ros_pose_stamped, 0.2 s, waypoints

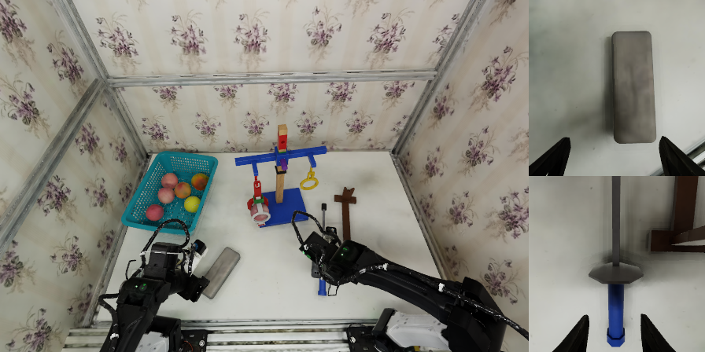R 187 -157 80, 31 -4 -95, -14 -99 0, 45. L 166 241 99, 42 -28 -86, -54 -84 1, 81. Camera -113 27 923, 63 0 -78, -2 -100 -1
right_pose: {position: {x: 0.1867, y: -0.1569, z: 0.0795}, orientation: {x: 0.985, y: -0.072, z: 0.159, w: 0.010}}
right_gripper: {position: 0.0454}
left_pose: {position: {x: 0.1663, y: 0.2409, z: 0.0991}, orientation: {x: 0.926, y: -0.273, z: 0.249, w: 0.076}}
left_gripper: {position: 0.0811}

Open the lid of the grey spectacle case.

right_pose: {position: {x: 0.1863, y: -0.1566, z: 0.0794}, orientation: {x: 0.985, y: -0.067, z: 0.157, w: 0.006}}
right_gripper: {position: 0.0461}
left_pose: {position: {x: 0.1560, y: 0.2250, z: 0.0831}, orientation: {x: 0.928, y: -0.270, z: 0.247, w: 0.073}}
left_gripper: {position: 0.0796}
